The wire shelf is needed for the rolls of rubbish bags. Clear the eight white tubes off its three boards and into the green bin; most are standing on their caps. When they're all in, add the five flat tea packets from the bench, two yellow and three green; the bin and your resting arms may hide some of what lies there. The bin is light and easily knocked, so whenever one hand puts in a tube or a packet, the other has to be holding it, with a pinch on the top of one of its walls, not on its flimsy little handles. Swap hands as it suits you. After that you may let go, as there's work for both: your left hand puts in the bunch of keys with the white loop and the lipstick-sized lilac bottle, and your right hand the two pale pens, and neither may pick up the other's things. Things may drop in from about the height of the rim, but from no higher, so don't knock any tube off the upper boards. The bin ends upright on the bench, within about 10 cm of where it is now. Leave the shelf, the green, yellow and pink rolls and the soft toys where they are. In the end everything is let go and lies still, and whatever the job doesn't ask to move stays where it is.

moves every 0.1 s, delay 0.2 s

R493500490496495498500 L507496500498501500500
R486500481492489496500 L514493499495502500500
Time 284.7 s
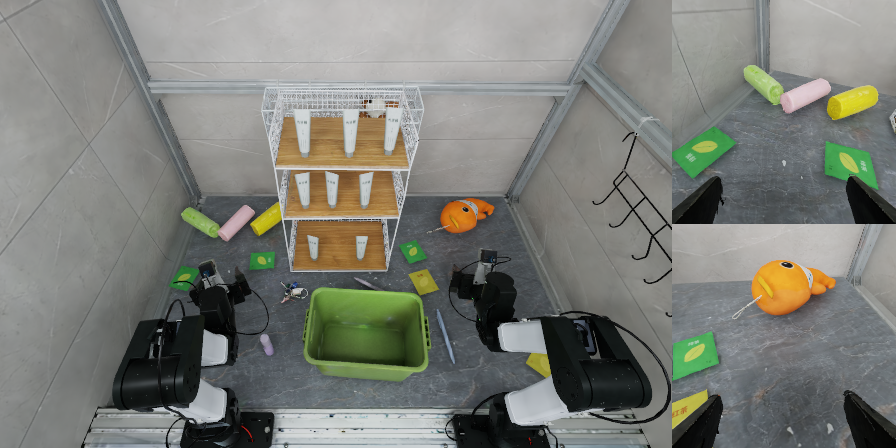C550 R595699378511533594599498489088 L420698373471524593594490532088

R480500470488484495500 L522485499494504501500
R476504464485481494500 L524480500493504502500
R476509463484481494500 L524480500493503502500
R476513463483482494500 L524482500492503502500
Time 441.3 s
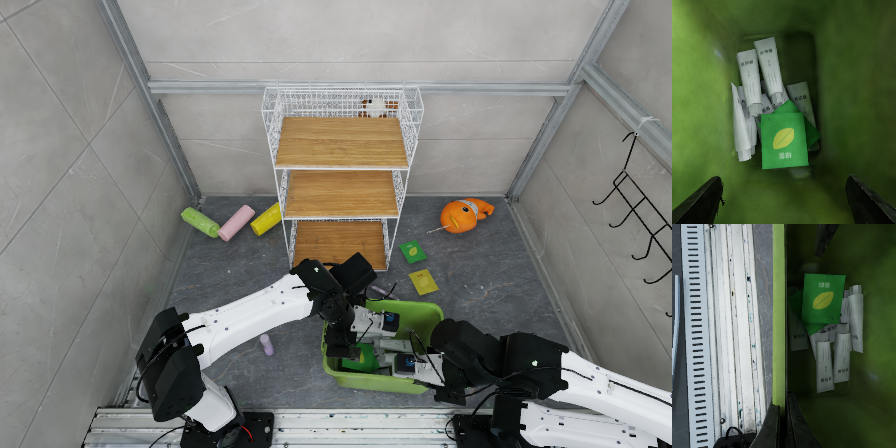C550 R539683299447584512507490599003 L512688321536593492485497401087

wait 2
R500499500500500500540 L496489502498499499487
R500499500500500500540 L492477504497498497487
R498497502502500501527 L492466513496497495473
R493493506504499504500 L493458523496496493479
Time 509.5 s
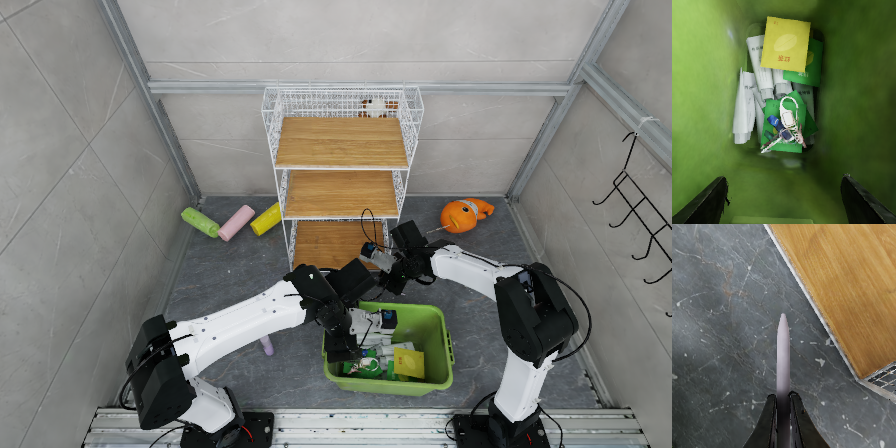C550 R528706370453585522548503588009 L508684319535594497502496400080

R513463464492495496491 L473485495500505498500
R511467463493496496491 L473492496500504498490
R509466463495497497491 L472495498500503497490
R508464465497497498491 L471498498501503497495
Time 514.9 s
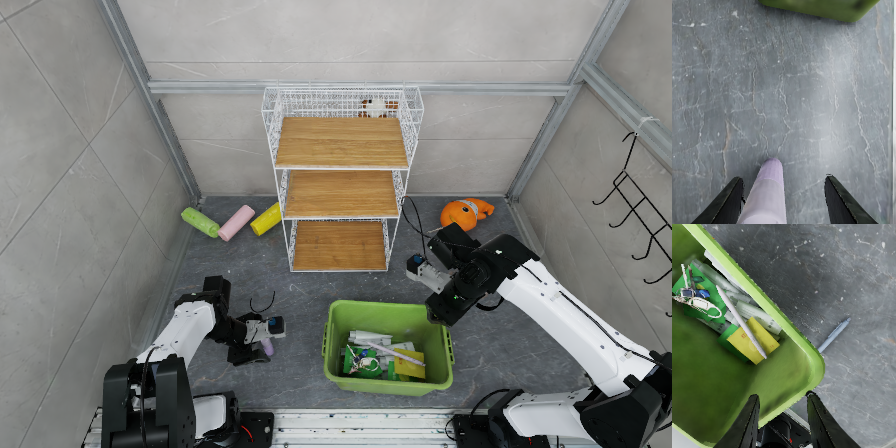C550 R555673332482598510574507567034 L458712325553585501510494401057

R527504524489512497505 L501500509503499500500
R517503515492508498500 L501500508503499500500
R514509515493509498500 L501500508503499500500
R516514517492512497500 L501500507
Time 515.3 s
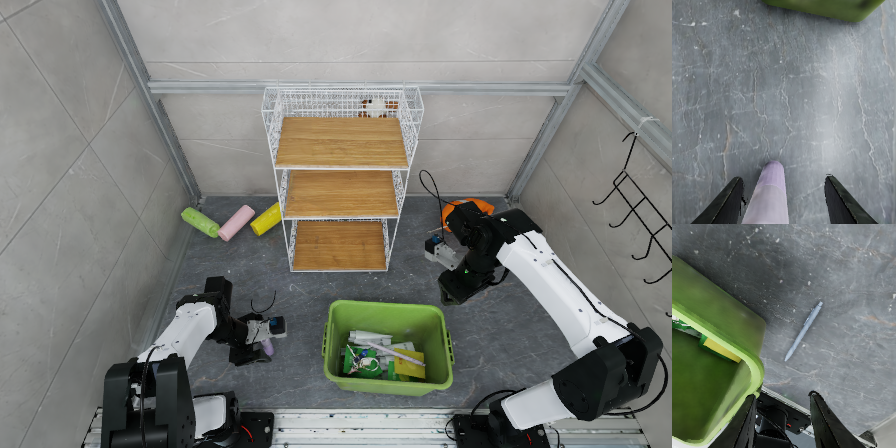C550 R565674342488599502585509552038 L458712326553585502511495401057

R512511514494510497500 L500500504
R512519515493513496500 L500500502501500500460
R510524514494514495500 L500500501500500500460
R509534514492516494500 L500500500500500500463
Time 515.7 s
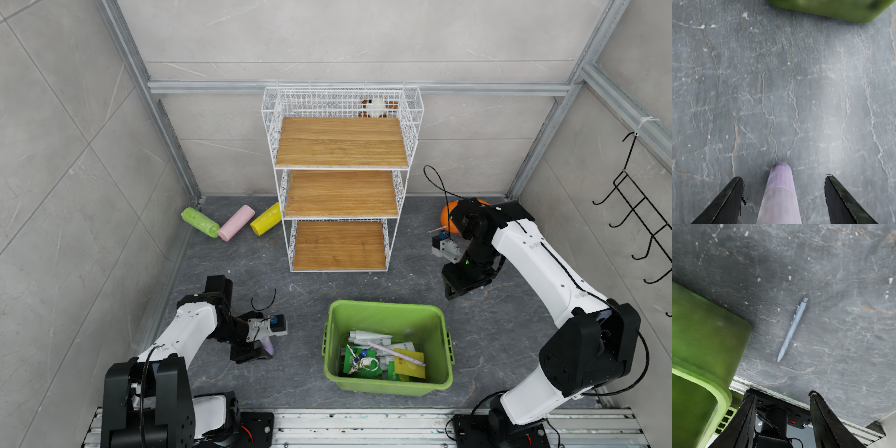C550 R570680346491599495590511542038 L458712327553585504512497401047

R509543511490517493500 L500500500500500500480
R506534506492512495500 L500500500500500500480
R503533503494512494500 L500500500500500500480
R501535501495512493500
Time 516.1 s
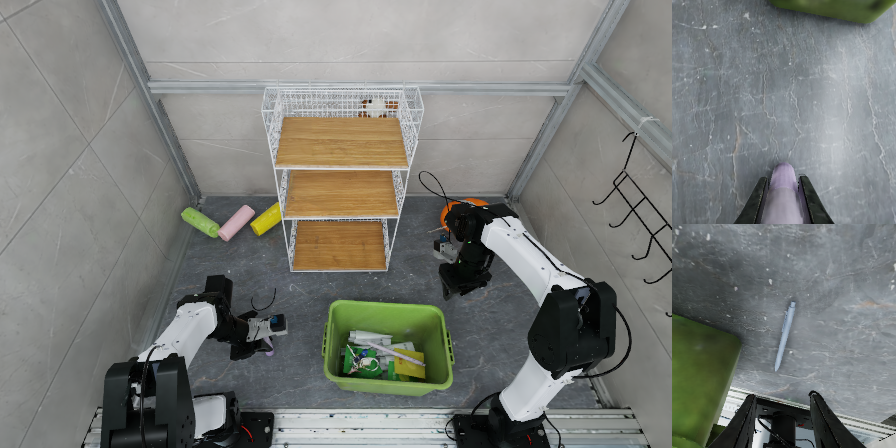C550 R572690350495599487596509528038 L458712328553585504512498401021

R501529500495510494500
R499533494494509493500
R496530491494507493500
R496527488494506494500
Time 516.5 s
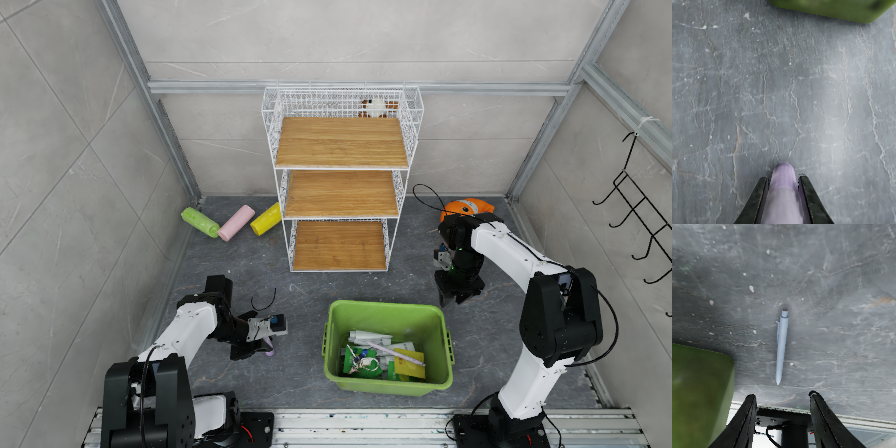C550 R573699350497598482598506518038 L458712328553585504512498401021

R497517493496504496500 L500493497498500500490
R500508497498502497500 L500487494497500500490
R500503499 L500487494497500500490
R500502498 L500483498
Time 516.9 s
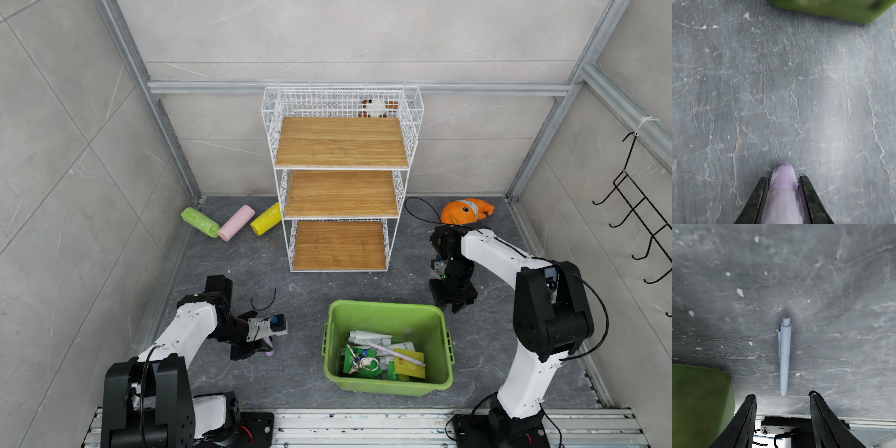C550 R572707347500597477599502511038 L458712328553585504512498401021

R500502497 L500482500500500500490
R501501496 L500481501
R501501496 L500483501502500501490
R501500497 L500484500
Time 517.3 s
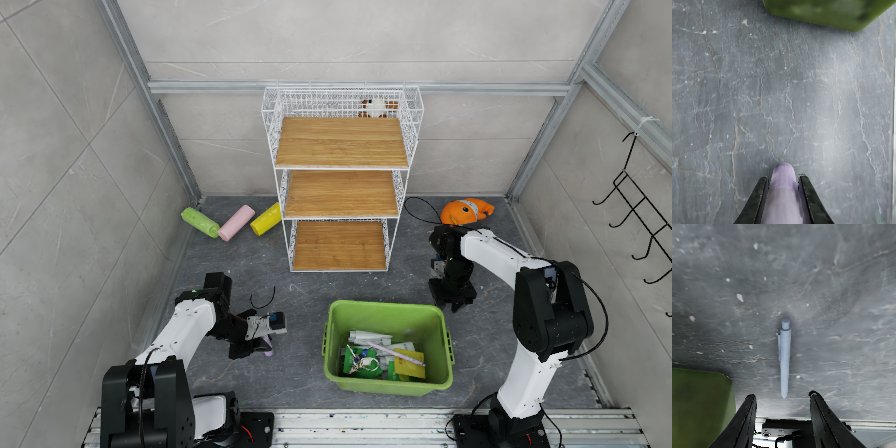C550 R571708348501597478599501511038 L458709327553585502512495401021

R501500497 L500484500
R501499497 L499484501
R501499498 L499486501
L499489500
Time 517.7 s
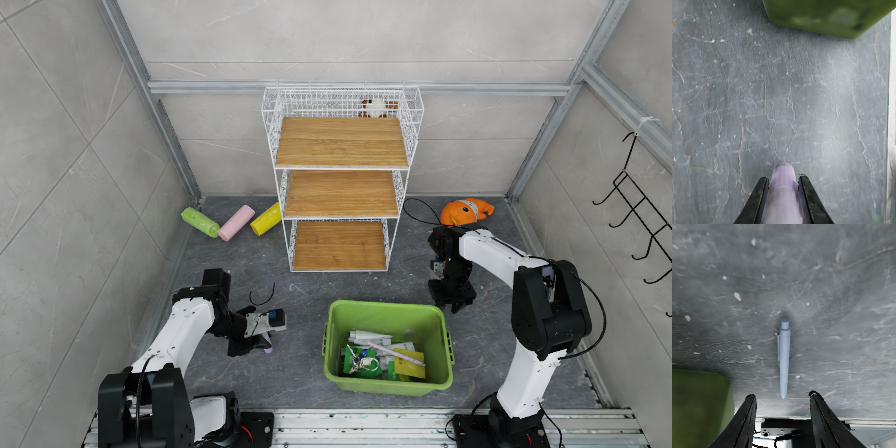C550 R572708347502597476599501511038 L459705327553585503512496401021

L499492500
L499493500
L499493500
L499493501
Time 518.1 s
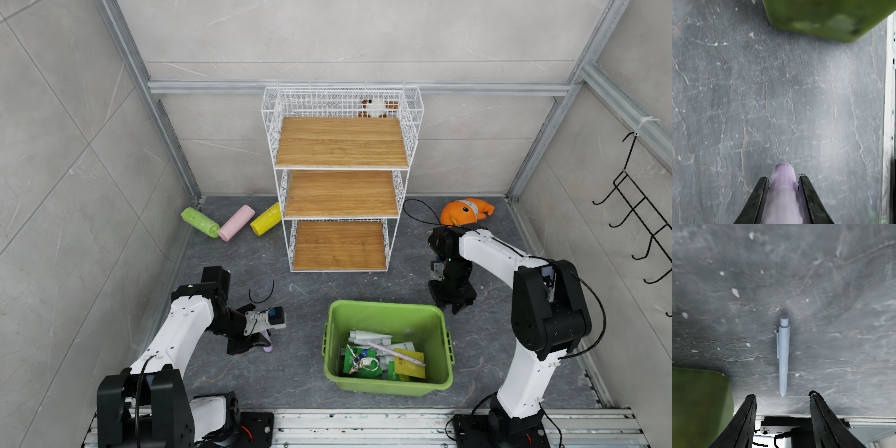C550 R572708347502597476599500511038 L459704327553585503512496401021

L499493501
L499495501
L499497500
hold
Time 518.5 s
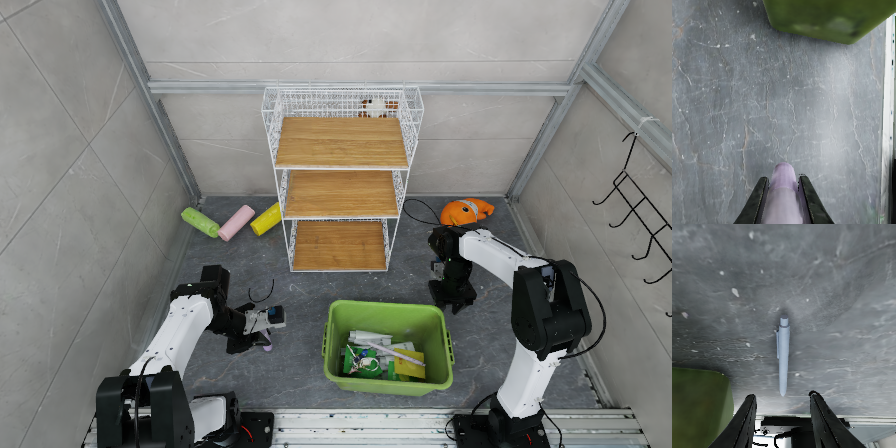C550 R572708347502597475599500511038 L459703328553585503512496401021

hold
hold
hold
R499510502501501500500 L505493498499498500490
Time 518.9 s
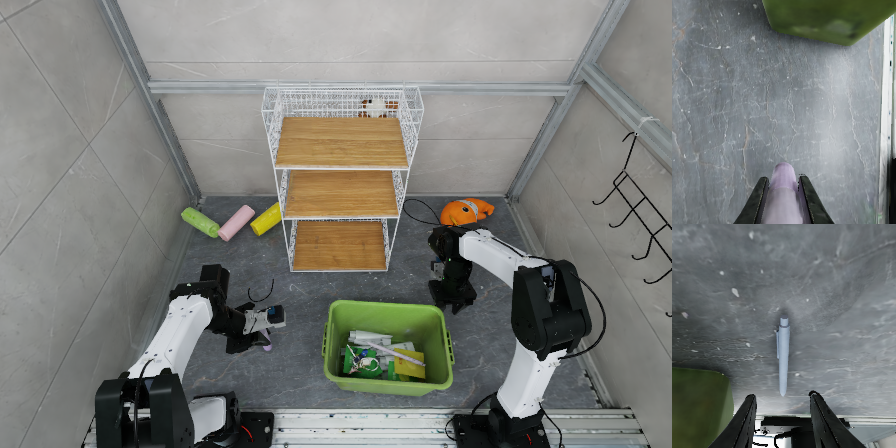C550 R572708347502597475599500511038 L459702328553585503512496401021

R498520504502501501500 L511484496498495501490
R497527504503501501500 L518474495496492501490
R497530503 L521468495494488502490
R497523504503501501500 L515476496493488502490
R497520504 L515478496494488502490
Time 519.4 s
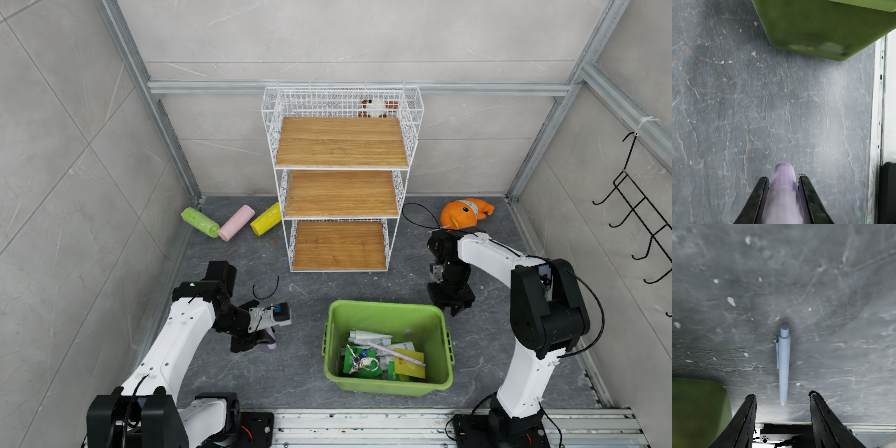C550 R572712347502597476599500511038 L463696327553585505514497401021

R498519502 L517477497495488503490
R498519500501501500500 L519474499497490503490
R498517499 L521470502499490502490
R498515499499501500500 L521471503499489502490
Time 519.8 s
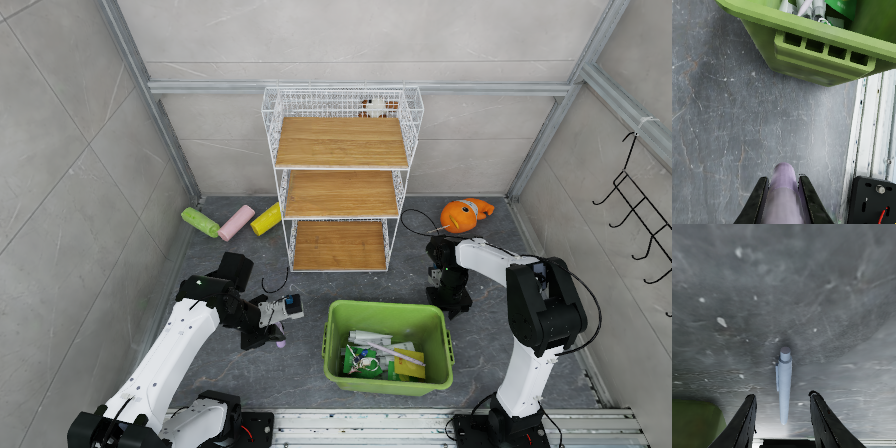C550 R572718347502597478599501510038 L470687325551586505520493402021

R499514498 L523470503500490503490
R499512497 L525470504501491502490
R499511496 L527472506501492501490
R499509497499500500500 L528475508502492501490
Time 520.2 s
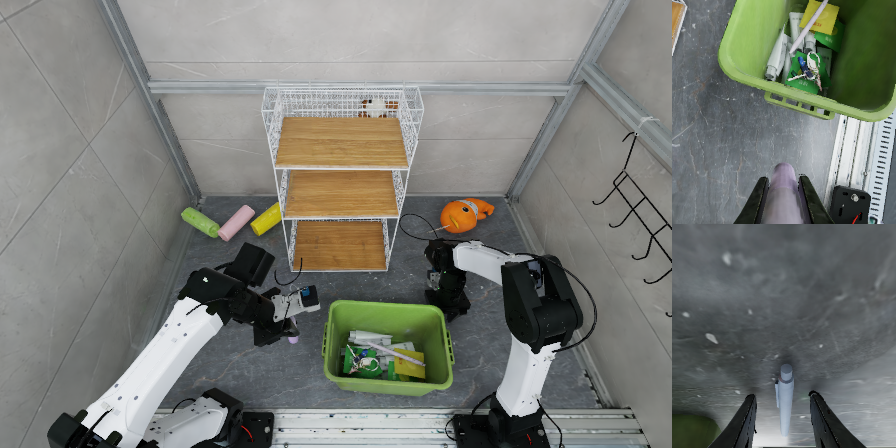C550 R572721347502597477600500510038 L479675323551586507523494403021

R500509497 L531478509502491500490
R500509497 L534480511503491499490
R499509497 L526487513503491499490
R499509497 L531493515505491497490
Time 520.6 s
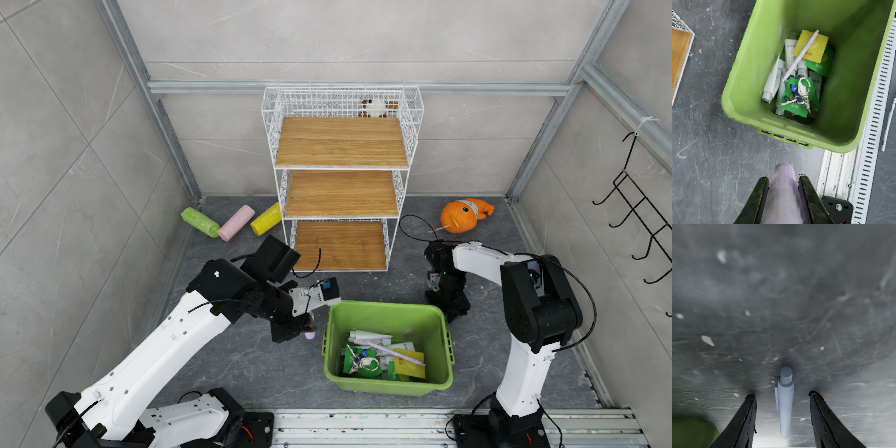C550 R572721347502597477600500510038 L489666321550586508525494403021

R499509497 L537496515506491496490
R499509497 L534496515506493495490
R499509497 L537502516506493495490
R500509497 L539507516507493494490
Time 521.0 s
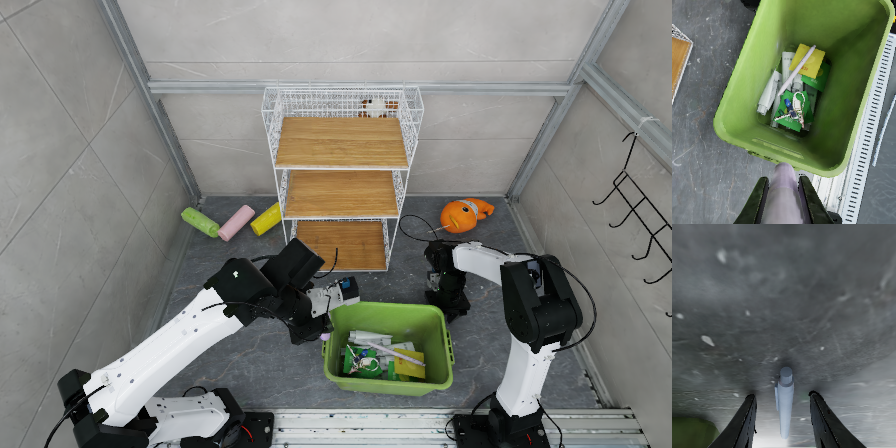C550 R572721347502597477599500510038 L497665319549586509528494404021

R500508497499501500461 L542517513507494494490
R500508497499501500461 L541528512506494495490
R500508497499501501484 L536535513505492496490
R500508498499500501492 L535535514505492496490
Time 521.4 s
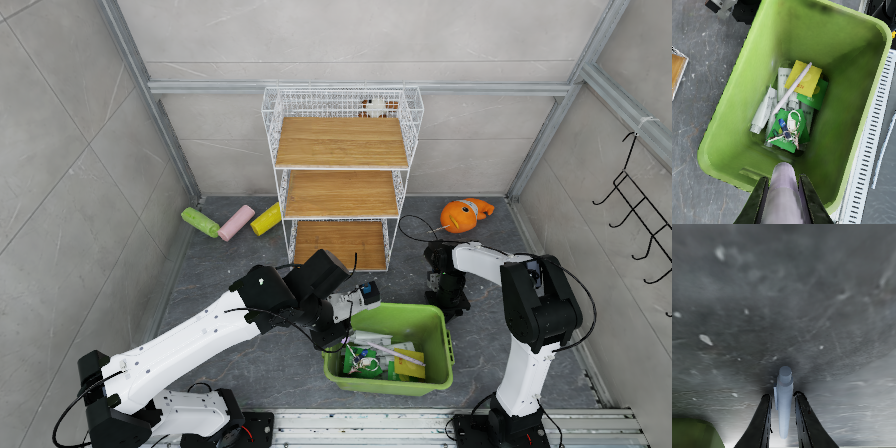C550 R572721346503597477599499510017 L506667319551585512530495405021

R500508498499500501492 L529535511504494497490
R500508498499501501492 L524534508504495499490
R500508498 L518524508504496499490
R500508498 L514513509504497497490
